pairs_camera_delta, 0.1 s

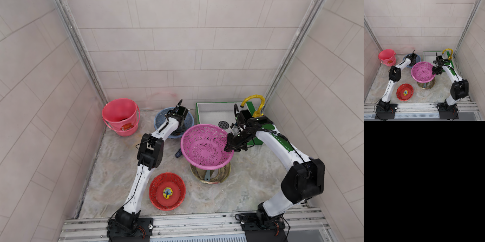R 230 146 840, -42 56 71, -90 -34 -26, 12. L -35 63 1103, -7 26 96, -95 27 -14, 25. Camera 909, 1 -65 -76

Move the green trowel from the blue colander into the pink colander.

R: position x=+0 y=+0 z=+0 rotation rx=+0.0 ry=+0.1 rz=+0.0 grip=-12 | L: position x=+1 y=-2 z=-1 rotation rx=+0.5 ry=+0.4 rz=-0.3 grip=-25
